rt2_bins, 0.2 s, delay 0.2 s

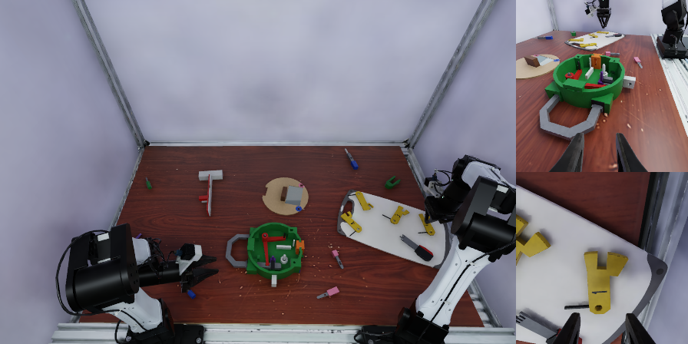R 343 -502 51, -1 -1 -100, 2 -100 1, 39. L 174 193 81, 25 -94 -24, -97 -26 1, 32. Camera -155 47 862, 66 2 -75, 1 -100 -2

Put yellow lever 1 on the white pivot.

0 128 128 124 128 128 128 152 128 128 128 128 128 128 171
